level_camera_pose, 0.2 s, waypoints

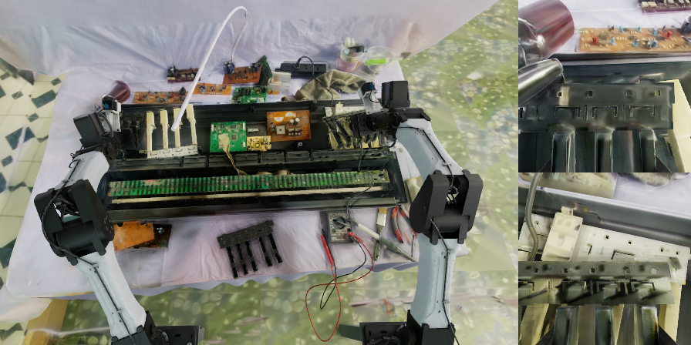R 320 778 564, -16 82 55, 97 2 25, 66. L -438 791 550, 2 61 79, 100 -1 -2, 64. Camera 842, -1 90 44, 100 1 0
R580694391484582555597502525066 L390698388502561579600499498064

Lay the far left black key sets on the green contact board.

R581686394480566572597502525048 L390695387502569572600499498047
